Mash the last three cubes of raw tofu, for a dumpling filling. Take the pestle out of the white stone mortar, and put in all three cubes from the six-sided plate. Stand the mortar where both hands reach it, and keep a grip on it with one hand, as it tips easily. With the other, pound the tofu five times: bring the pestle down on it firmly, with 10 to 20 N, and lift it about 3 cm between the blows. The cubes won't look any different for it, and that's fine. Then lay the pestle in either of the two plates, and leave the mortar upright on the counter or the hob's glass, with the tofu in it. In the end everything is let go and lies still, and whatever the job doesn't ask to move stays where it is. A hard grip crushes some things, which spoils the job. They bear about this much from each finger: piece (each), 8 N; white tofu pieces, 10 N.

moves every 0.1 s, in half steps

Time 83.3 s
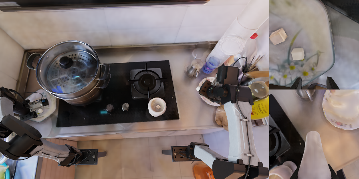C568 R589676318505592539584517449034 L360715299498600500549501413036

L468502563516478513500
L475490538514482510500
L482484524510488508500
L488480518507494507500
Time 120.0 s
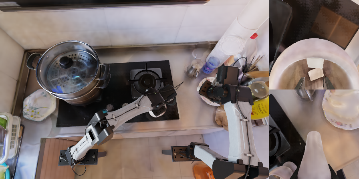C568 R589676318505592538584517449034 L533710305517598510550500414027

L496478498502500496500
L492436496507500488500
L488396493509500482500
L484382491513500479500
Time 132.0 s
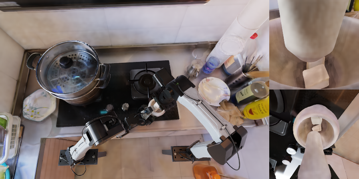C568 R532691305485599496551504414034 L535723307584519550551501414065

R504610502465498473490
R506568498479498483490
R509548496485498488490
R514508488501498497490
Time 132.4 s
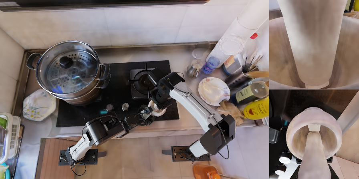C568 R532696305490599489551496414034 L535723307584519550551501414065

R518466483514498507490
R520446477521498513490
R523428473527498515490
R520452477518498509490
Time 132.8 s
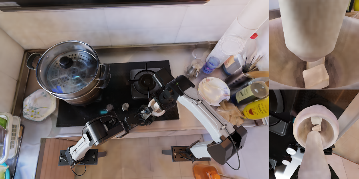C568 R533686304482598501551510414034 L535723307584519550551501414065

R518486483507498503490
R508542494488498489490
R504576502475498481490
R503602505466498475490
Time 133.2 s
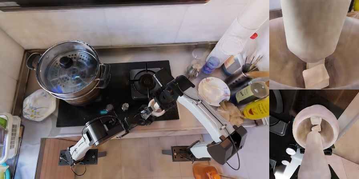C568 R533691304486599496551504414034 L535723307584519550551501414065

R503608505465498473490
R506568501479498483490
R509548496485498488490
R514508488502498499490
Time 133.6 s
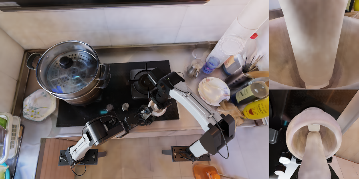C568 R532696305491599489551495414034 L535723307584519550551501414065

R517466482516498509490
R519446478523498513490
R522428476526498517490
R520454477517498510490
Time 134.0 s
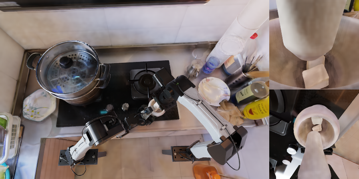C568 R533686304482598502551511414034 L535723307584519550551501414065

R517488482
R510540493488498489490
R503574501475498481490
R502604503466498475490
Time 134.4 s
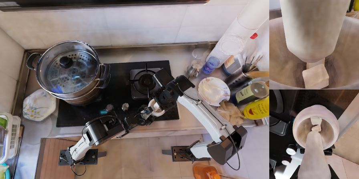C568 R533688304484599499551508414034 L535723307584519550551501414065

R503614505462498472490
R506562498480498485490
R510532493490498492490
R511532491493498493490
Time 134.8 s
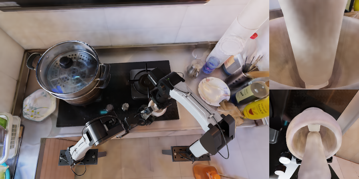C568 R532696305490599489551496414034 L535723307584519550551500414065

R509534492493498493490
R510534493493498493490
R512534492493498493490
R511534491493498493490
R511534491493498493490
R511534491493498493490
R511534491493498493490
R512534492493498493490
R512534492493498493490
R511534491493498493490
R511534491493498493490
R511534491493498493490
R512520489498498497490
R514506486502498499490
R518472481513498508490
R522438476524498515490
R534404472535500520490
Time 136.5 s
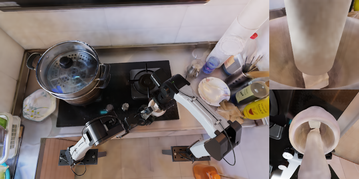C568 R533692305487599495551502414034 L535723307584519550551500414065

R543388471541500521490
R571414484538504506490
R596446496532506490490
R634494513524508467490
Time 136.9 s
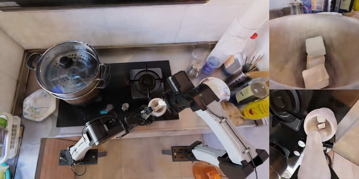C568 R541673303477595520547529417034 L535723307584519550551500414065

R659526518520508451490
R675558517514504435490 L500500500500500500517
R683572517513498426490 L500500500500500500517
R683580522515496422490 L498500501500500500519
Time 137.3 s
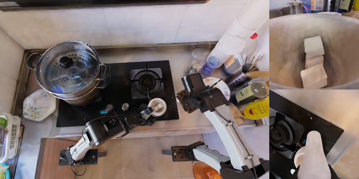C568 R565682308502595530549525417034 L536723307585519550551500414084

R683584522514494421490 L497500502500498500511
R681586518511494420490 L488500496499498503506
R680588514509494420490 L479500490
R678592506504494420490 L458490477496498505500
